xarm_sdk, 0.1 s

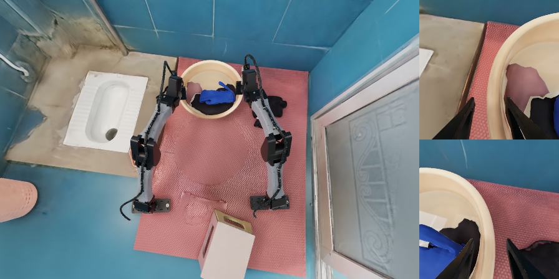R 635 -199 139, 72 2 -69, 3 -100 0, 53. L 620 163 122, 69 4 -72, 3 -100 -3, 52. Camera 87 -14 975, 27 1 -96, -3 -100 -2
right.set_servo_cartesian([634.9, -199.0, 138.9, 179.8, -46.2, 2.0])
right.set_gripper_position(481)
left.set_servo_cartesian([619.7, 163.3, 121.9, -177.9, -44.0, 0.4])
left.set_gripper_position(473)

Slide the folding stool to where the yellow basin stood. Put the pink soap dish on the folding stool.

right.set_servo_cartesian([634.2, -197.5, 148.8, 180.2, -46.7, 2.0])
right.set_gripper_position(480)
left.set_servo_cartesian([621.6, 160.3, 144.0, -179.4, -46.4, 1.4])
left.set_gripper_position(472)
